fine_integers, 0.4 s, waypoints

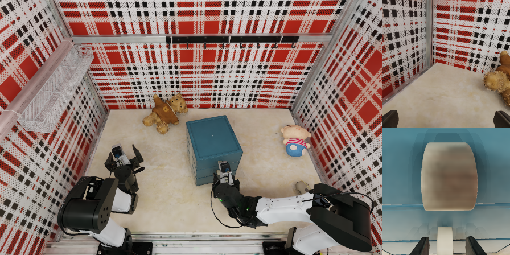R 265 -58 113, 91 18 -38, 20 -98 2, 36. L 354 352 161, 93 37 -2, 37 -93 7, 92. Camera -123 56 881, 64 0 -77, 0 -100 -1
26515,-5836,11288,-25177,-2667,-16878,3627,35412,35218,16062,-20458,-4630,-20369,9220

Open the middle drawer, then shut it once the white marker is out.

26699,-5488,11164,-25040,-2834,-16718,3607,35414,35217,16067,-20457,-4629,-20371,9220
